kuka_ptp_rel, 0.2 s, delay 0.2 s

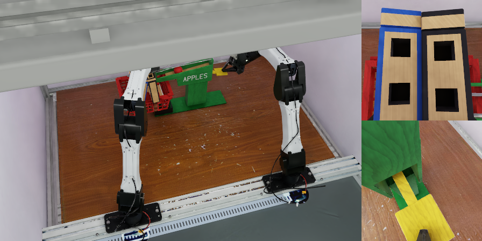R joints 1 123 116 -58 -38 -51, 502 -208 182, 34 61 -72, 86 -50 -1, 0. L joints -21 116 124 -58 -14 -17, 499 155 266, 66 0 -75, 1 -100 1, 69. Camera -598 311 1164, 65 -19 -74, -27 -96 1

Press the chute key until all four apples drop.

R: PTP_REL {A1 0.07, A2 -0.07, A3 -1.11, A4 0.66, A5 0.36, A6 -0.01}
L: GRIP(58.7)
